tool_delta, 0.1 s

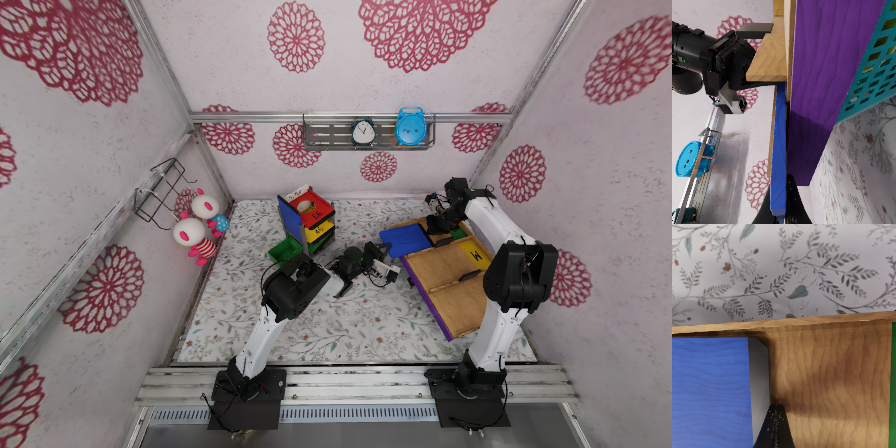R 349 669 517, -17 95 26, 96 10 25, 0. L 188 680 464, 81 1 58, -1 100 0, 6. Camera 800, 0 77 64, 100 0 0

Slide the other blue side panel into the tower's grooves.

R497500501500498500500 L496500498500500500494
